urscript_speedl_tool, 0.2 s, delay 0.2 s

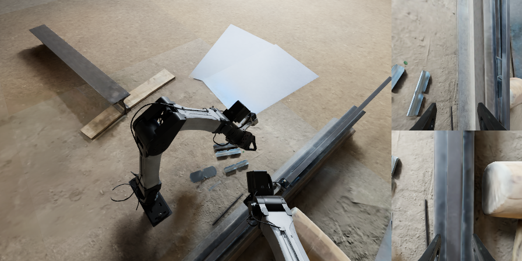R 241 735 179, 36 90 24, 64 -5 -77, 39. L 223 719 415, 67 74 -9, 52 -55 -65, 52. Camera 902, 0 82 57, 100 0 0

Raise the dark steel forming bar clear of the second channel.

speedl(in_tool([-0.003, -0.014, -0.007, 0.00, 0.00, 0.00]), a=5) # right
rq_move(148) # right
speedl(in_tool([0.000, 0.000, 0.000, 0.00, 0.00, 0.00]), a=5) # left
rq_move(118) # left
